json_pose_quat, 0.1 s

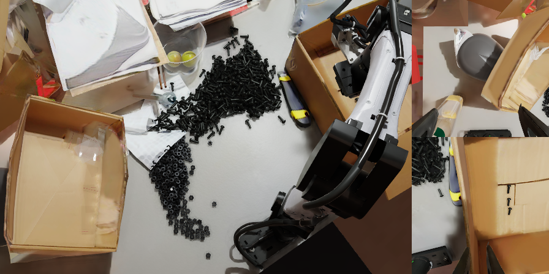R 147 -470 176, 11 -5 -99, -25 -97 3, 17. L 269 274 304, 43 -2 -90, -1 -100 2, 92. Camera -14 -18 932, 29 -19 -94, -55 -84 0
{"right": {"position": [0.147, -0.470, 0.176], "rotation": [0.021, 0.991, -0.123, 0.057], "gripper": 0.017}, "left": {"position": [0.269, 0.274, 0.304], "rotation": [0.009, 0.975, -0.003, 0.221], "gripper": 0.092}}

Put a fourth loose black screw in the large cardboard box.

{"right": {"position": [0.163, -0.435, 0.171], "rotation": [0.012, 0.987, -0.150, 0.059]}}
